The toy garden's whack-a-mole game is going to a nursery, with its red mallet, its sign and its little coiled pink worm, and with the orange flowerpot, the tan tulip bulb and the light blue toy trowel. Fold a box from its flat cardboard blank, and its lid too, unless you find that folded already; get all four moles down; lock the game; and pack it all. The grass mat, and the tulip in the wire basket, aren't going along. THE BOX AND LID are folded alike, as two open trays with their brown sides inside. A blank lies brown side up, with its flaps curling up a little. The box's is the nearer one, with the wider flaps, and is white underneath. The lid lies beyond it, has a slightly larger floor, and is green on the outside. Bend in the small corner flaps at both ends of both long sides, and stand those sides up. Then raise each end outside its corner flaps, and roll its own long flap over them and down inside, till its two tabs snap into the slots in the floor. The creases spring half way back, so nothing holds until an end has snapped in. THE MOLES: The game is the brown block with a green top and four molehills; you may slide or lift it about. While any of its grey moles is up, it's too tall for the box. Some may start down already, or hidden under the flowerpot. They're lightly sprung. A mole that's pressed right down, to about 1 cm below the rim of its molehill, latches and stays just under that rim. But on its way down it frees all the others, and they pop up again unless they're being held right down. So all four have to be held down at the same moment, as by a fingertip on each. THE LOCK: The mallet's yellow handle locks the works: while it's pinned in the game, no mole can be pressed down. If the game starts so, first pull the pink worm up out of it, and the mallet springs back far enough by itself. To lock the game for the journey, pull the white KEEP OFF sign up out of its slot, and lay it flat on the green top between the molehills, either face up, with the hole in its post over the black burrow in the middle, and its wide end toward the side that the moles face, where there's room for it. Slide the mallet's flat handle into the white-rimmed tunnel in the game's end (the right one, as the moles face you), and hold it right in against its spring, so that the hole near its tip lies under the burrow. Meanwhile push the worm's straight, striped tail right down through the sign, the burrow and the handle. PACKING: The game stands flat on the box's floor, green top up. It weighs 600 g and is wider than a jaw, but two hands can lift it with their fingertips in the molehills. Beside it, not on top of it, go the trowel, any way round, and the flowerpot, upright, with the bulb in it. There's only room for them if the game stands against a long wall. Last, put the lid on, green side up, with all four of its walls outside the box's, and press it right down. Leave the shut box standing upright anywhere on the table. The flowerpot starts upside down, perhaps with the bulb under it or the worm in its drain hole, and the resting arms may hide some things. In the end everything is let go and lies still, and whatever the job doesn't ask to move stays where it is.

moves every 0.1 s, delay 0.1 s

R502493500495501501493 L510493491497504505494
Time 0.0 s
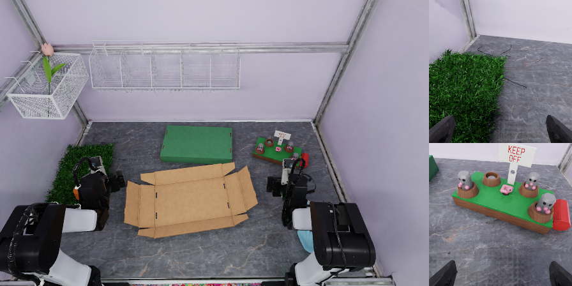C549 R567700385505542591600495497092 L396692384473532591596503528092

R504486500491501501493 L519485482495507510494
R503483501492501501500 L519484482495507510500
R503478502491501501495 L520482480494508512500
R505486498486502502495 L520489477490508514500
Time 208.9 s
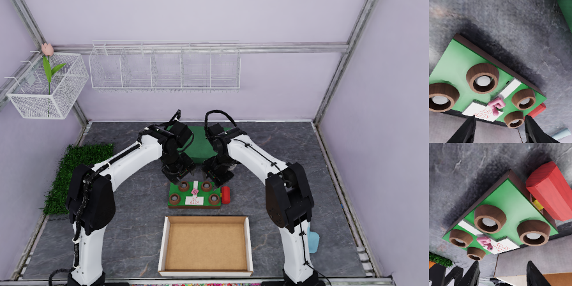C549 R494694369467594491563515424048 L474692374526597503571479568051

R517513497492514485500 L472511479481484511500
R518512497493512485500 L472512478482486511500
R517512497493512485500 L472512478482487511500
R515513497493512485500 L471512478482486511500
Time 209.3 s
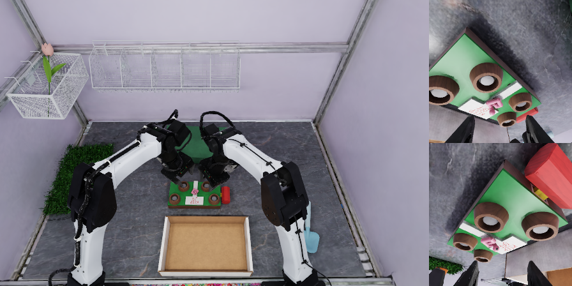C549 R492694368468594490556510417048 L474692374528596500561482577051

R514513498493512485500 L471513479481486511500
R516513498493510486500 L472512480482487512500
R519513498495508486500 L473511479484491512500
R522512497495506486500 L474511478486494512500
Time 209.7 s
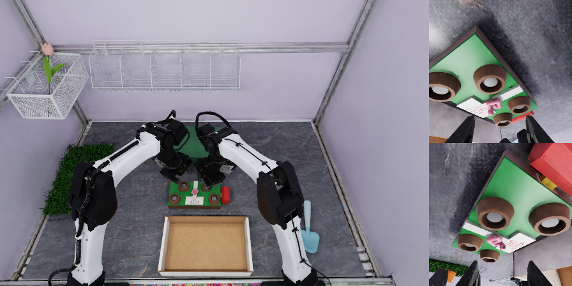C549 R489695369468594489550507414048 L473693375529596498553486583051

R523512497496505486500 L474510477487496512500
R523512497496504486500 L473510477487496512500
R523512498497503487500 L473510477487497512500
R523512498497503487500 L473510478487497512500
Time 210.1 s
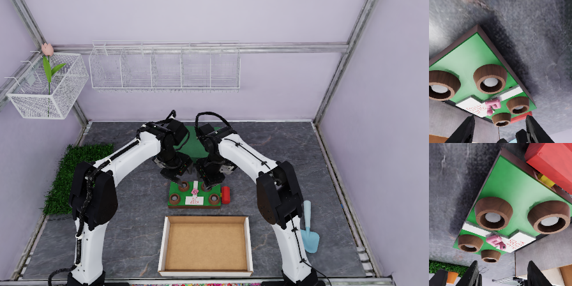C549 R489695369468594489548506413048 L473693375529596497553486584051

R523512498497503487500 L473510478487497512500
R523512498497503487500 L473510478487497512500
R523512497497503487500 L473511478487497513500
R524512497497503487500 L473510478487497513500
R524512497497503486500 L475510478488497512500
R524512497497503486500 L477508480489498511500
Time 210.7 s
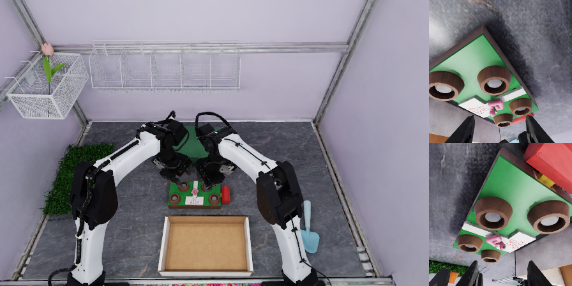C549 R489695369468594489548506413048 L472694374529596495552489585051

R524512497497502486500 L478507480490498511500
R524512497497502487500 L478507480490498511500
R524512498497502487500 L478507480490498511500
R523512498497503487500 L478508480490498511500
R524512498497503486500 L477507480490498511500
R524512498497503486500 L477507480490499511500
R523512498497502487500 L478507480490499511500
R523512498497502487500 L478507480490499511500
R523512498497502487500 L478507480490499511500
R523512498497503487500 L478507480490499511500
R523512498497503487500 L478507480490499511500
R523512498497503487500 L479507481490499510500
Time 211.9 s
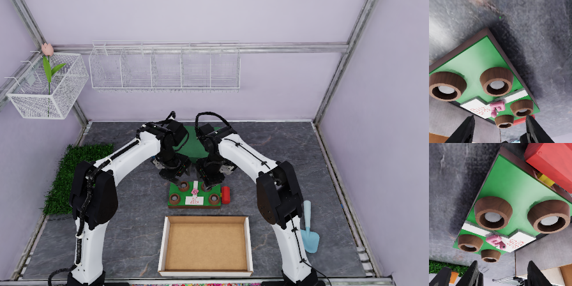C549 R489695369468594489548506412048 L471694373526596495552491585051

R524512498497502486500 L483506483491499508500
R524512498497502486500 L487504485492499506500
R522511499498502487500 L491502486493499504500
R521509500499502488500 L492502487494499504500
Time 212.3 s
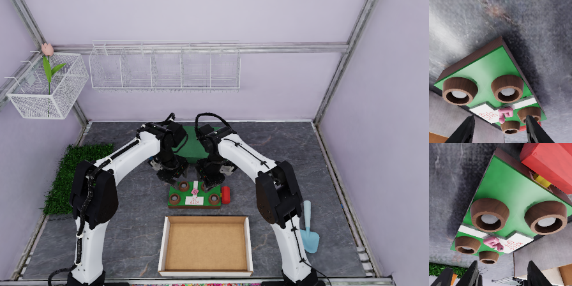C549 R490695368469594487548504412048 L469695372523597492551495586051

R521508501499502489500 L492502487494499504500
R520508500499502489500 L492502487494500503500
R520508500499502489500 L492502487494500503500
R520508500499502489500 L492502487494500503500
R520508500499502489500 L493502487494500503500
R520508500499502489500 L493502487494500503500
R519508501500502490500 L493502487494500503500
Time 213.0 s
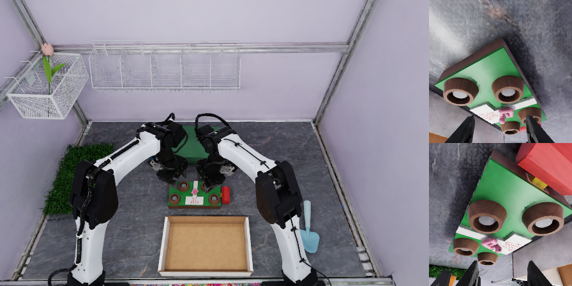C549 R491696367471595486548502412048 L469695372522597492551495586051

R515506502500502492500 L493502487494500503500
R510504502501501494500 L493502487494500503500
R507503502501501495500 L493502488494500503500
R506503502501500496500 L495501490495500502500
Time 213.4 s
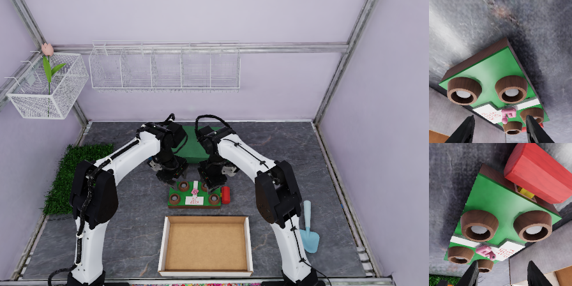C549 R493697367476596486547499412048 L468695371521597490551498586051

R506502502501501497500 L496501493497500502500
R506502503 L498501496
R505502503 L498501497
R505501502 L498501498
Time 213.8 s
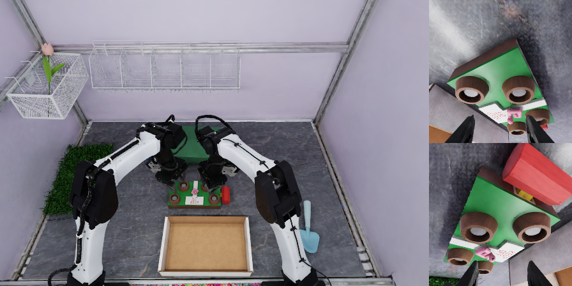C549 R493697367476596486547499412048 L467695370520597488551500586051

R506504502501500497500 L498504498
R507507503 L497507498
R508509503501499497500 L497509498499501501500
R510511503501499497500 L497511498
R511514503501498497500 L498511500
R512515503501498497500 L498511501500502500500
R510512504501498498500 L498508501
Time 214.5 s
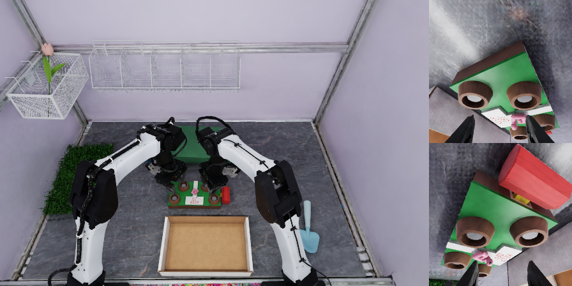C549 R495699367477596485548497412048 L466698369519597487551502586051

R508509504 L499506501
R506507503 L500505500
R506507502 L500505500
R506507501 L500505500
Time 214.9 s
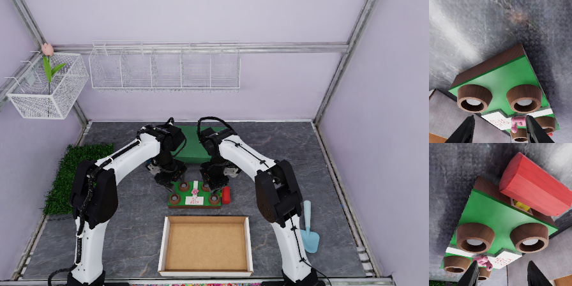C549 R495700367477596485548498412048 L466698369519597487552501586051

R506507501 L500505500
R506507501 L500505500
R506507501 L500505500
R506507501 L500505500
R506507501 L500504500
R506507501 L500504500
R506507501 L500504499
R505505502 L500504499
R504503503 L500504499
R503502503 L500503500
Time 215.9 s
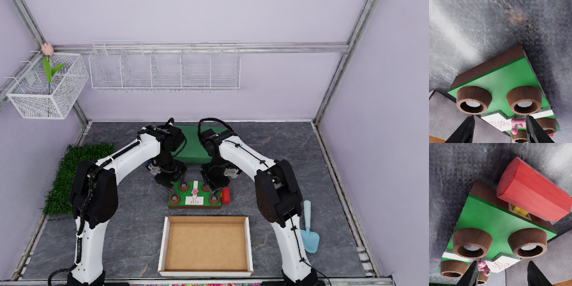C549 R496701367478596485549497413048 L466699369519597487552501586051

R503502502 L500503500
R503502502 L500502500
R502502501
R502502501
R502501501
R502502500
R502502500
R502502500
R502501500
R502501500
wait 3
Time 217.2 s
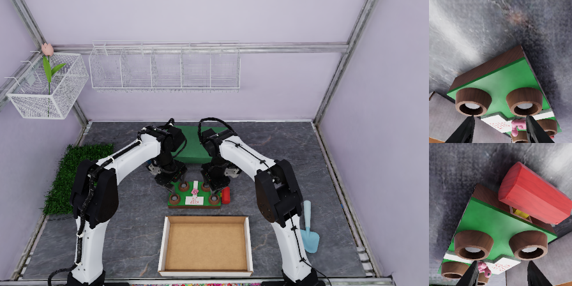C549 R496701367478597485549498413048 L466699369519597487552501585051

R501504500 L500503499
R501507500 L500506499
R500508500 L500509499
R499509501 L501508500
R499506502 L502505501
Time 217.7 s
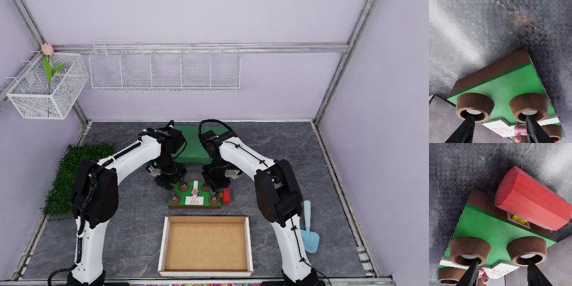C549 R497703367479597485549497413048 L466702368519597486552502585051

R499507502 L502505502
R499508502 L502506501
R499506501 L502505501
R499505501 L501504501
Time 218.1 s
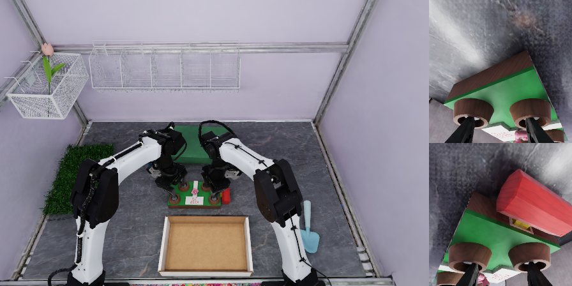C549 R497704367479597485549498413048 L466703368520597486552502585051

R500505500 L500503502
R500505500 L500503502
R500505500 L500503502
R500504500 L500502502
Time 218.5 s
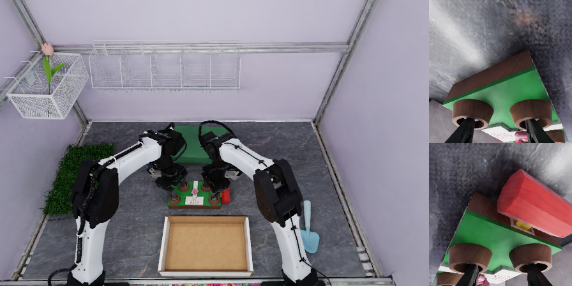C549 R496704367478597486549498413048 L466703368520597486552502585051

R500504500 L500502502
R500503500 L500502502
R500504500 L500502502
R500504500 L500502502
R500503500 L500502502
R500503500 L500502502
R500504500 L500502501
R500503500 L500502501
R500503500 L499502501
R500503500 L499502501
R500504500 L499502501
R500503500 L499502501
R500503500 L499502501
R500503500 L499502501
R500503500 L499502501
R501504500
R500503500 L499501501
R500503500
R501503500500501499486 L499501501501500501483
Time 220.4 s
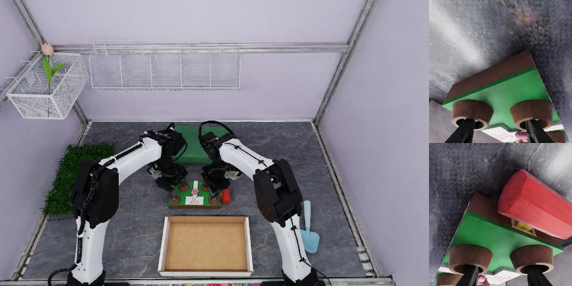C549 R496705367478596486549498413048 L466703368520597486553502585051

R501503500500501499486 L499501501501500501483
R502503500500500498491 L498502501500500501490
R502503500500500498492 L497502501501501501493
R502503500500500498492 L497502501501501501493
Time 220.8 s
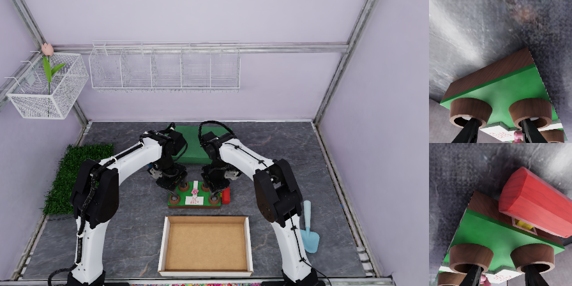C549 R496705367477596486548498412044 L467703368521597486552502586043

R502503500 L497502501501501501493
R502503500500499498474 L497502501501501501475
R502503500 L496502501
R502503500 L496502501
R502503500 L496502501
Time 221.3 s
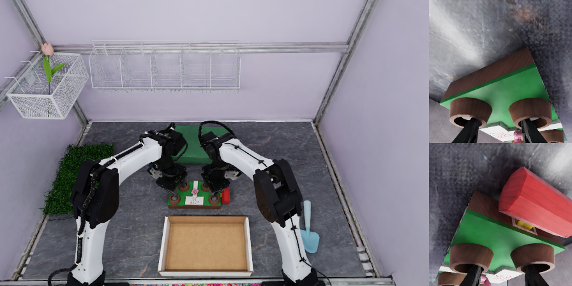C549 R496705367477596486548498412043 L467703368521597486551502586042

R502503500 L496502501
R502503500 L497502501
R502503500 L496502501
R502503500 L496502501
R502503500 L496502501
R502503500 L496502501
R502503500 L496502501
R502503500 L497502501
R502503500 L496502501
R502503500 L496502501
R502503500 L496502501
R502503500 L496502501
R502503500 L496502501
R502503500 L496502501
R502503500 L496502501
R502503500 L496502501
R502500500 L497498501
R502496500 L497494501
R501493500 L497490502
R500490501 L497486503
R500482499 L498479502
R501475498 L498472500
R501475498 L498472499
R502477496 L498473497
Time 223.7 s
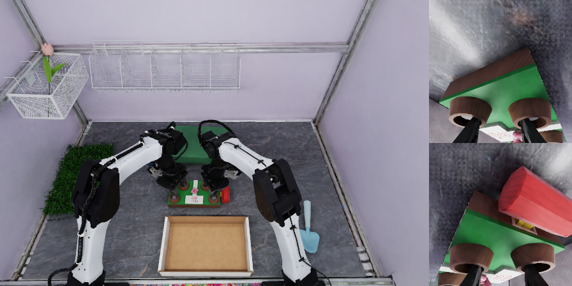C549 R496703368478597486547498412043 L467702369520597487550501586041

R502480495 L498477496
R502482495 L498478495
R502482495 L498478495
R502482495 L498478495
R502482495 L498478495
R502482495 L498478495
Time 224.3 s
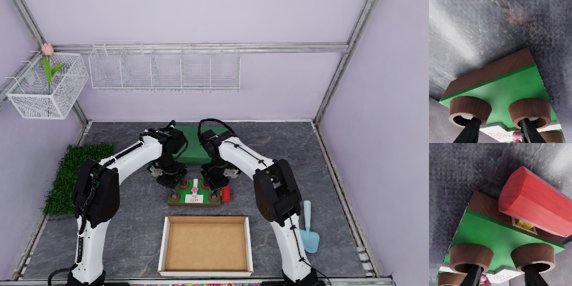C549 R496703369478597486547498412043 L467701370520597487550501586041

R503484495 L498480495
R503487495 L498484495
R503491495 L498487495
R503492496 L498489496
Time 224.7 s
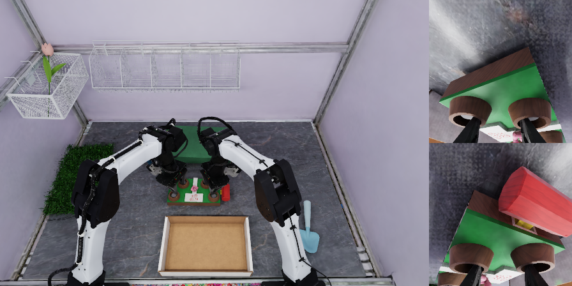C549 R495701368478596485547498412043 L467699369519597486550503586041

R504492497 L499489497
R504492498 L500490498
R504492498 L500490499502502499490
R504492499 L500490499502502499490
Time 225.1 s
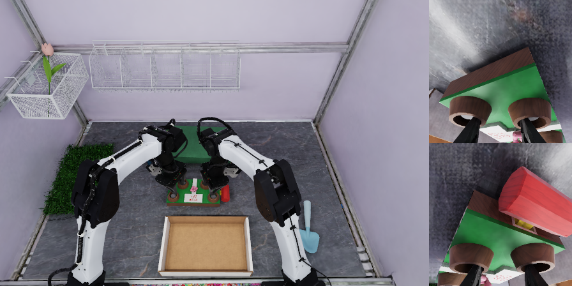C549 R495700368478596485547497412043 L466699369519597485550503586041

R504492499 L500490499502502499490
R504492499 L500490499502502499490
R504493499 L500490499502502499490
R504493499 L500491500502502499490
R504494499 L500492500
R504495499 L500493501
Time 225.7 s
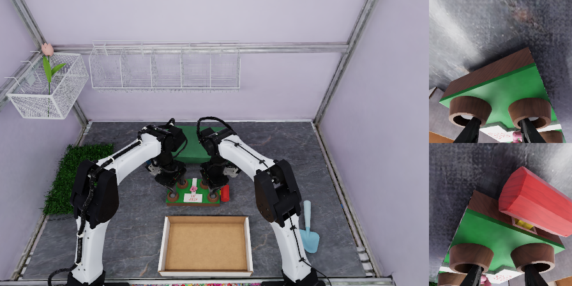C549 R495700367478596485548497412043 L466698368518597486550503586041

R504496498 L501494501
R504496498 L501494500
R504496498 L501494500501502499490
R504497499 L501495500
R504497499 L501495501
R504498499 L501496500
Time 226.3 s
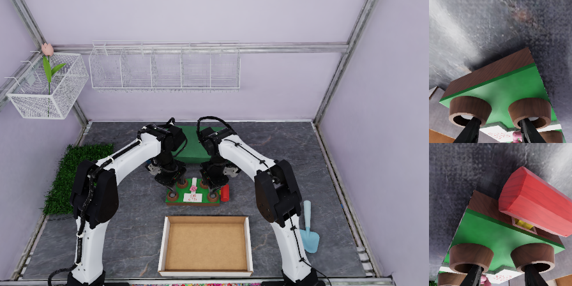C549 R495699367477596485547498412043 L466698368518597486550503586041

R504498498 L501496500
R504498498 L502496500
R505487494 L502486496501502498490
R505477490 L502475492501502498490
R506467487 L502465488
R507462485 L502460486
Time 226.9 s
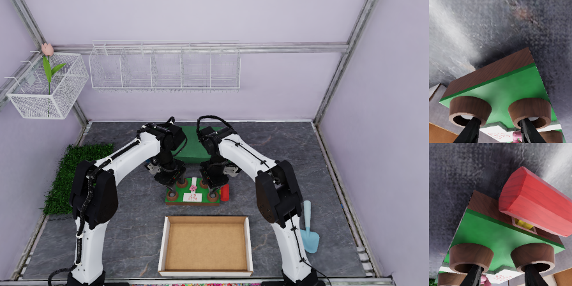C549 R495695366477596486547498412043 L466693367518597486551503586041

R509463475 L503461477
R509467465 L504466468
R512479456 L507477458
R514490451498498498490 L508489452
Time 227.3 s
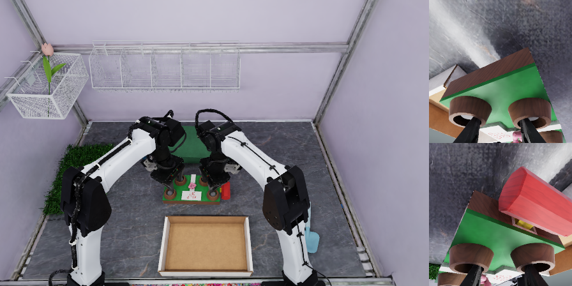C549 R495683359477597489547501412043 L467681360518598489551500586041

R513500460497498498490 L507499460497500498490
R511505463498497498490 L508503464
R511506464500497498490 L509504465
R511506467 L508505469
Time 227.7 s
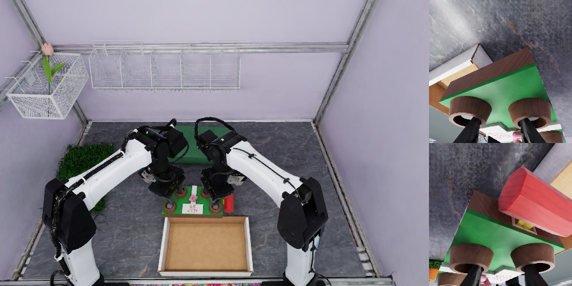C549 R497682345477596486547499412043 L469680346518598487550502586041

R512503466 L508502467
R512503469500497498490 L507502470
R511505470500497498490 L507504471
R510505477500497498490 L506503478
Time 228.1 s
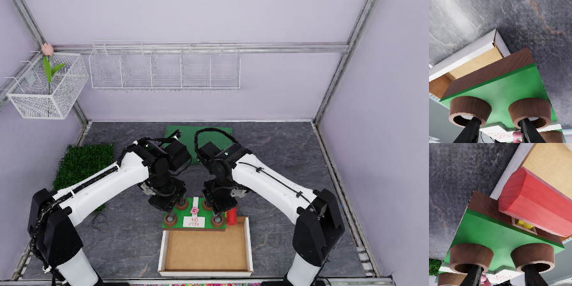C549 R499681335477596486548499412043 L470679335518598487550502586041

R509507480500497498490 L504505482
R508509483500497498490 L503508485
R507511484500498498490 L502509486
R507508488500498498490 L502507490
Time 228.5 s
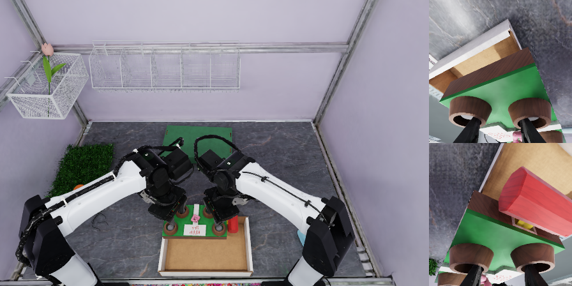C549 R499682330477596487548500412043 L471680330518598488550502587041

R507507489500498498490 L502506491
R507508489499497498490 L503506491
R507509487499497498490 L502507489
R507508486499497498490 L502507488
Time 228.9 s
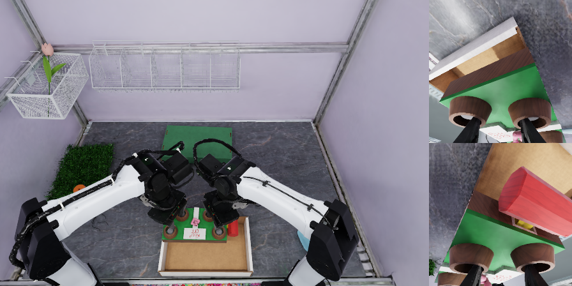C549 R499682328477596488548500412043 L471681329518598489550501587041

R507508486499498498490 L502507488
R508507489499498498490 L502506491
R508506492499498498490 L502505493
R508506493499497498490 L502505495
